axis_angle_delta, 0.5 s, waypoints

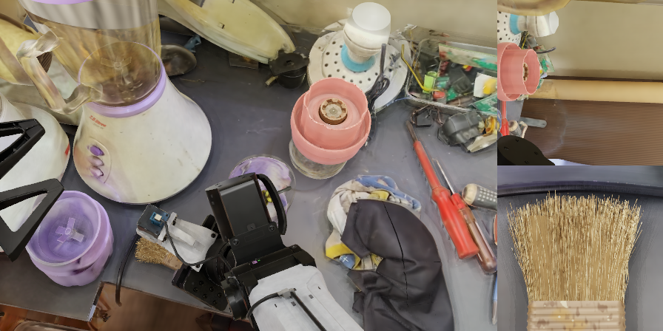R 294 104 20, 20 57 -79, 95 -30 3, 54. L 283 205 298, 77 -61 -18, 10 -16 98, 94. Camera 123 -1 666, 45 6 -89, 14 -99 0

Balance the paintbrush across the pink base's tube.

right position: 0.0 0.4 -0.7; rotation: 0.06 0.88 -0.47 1.0; gripper: 1.2
left position: 0.0 0.0 0.0; gripper: 9.5
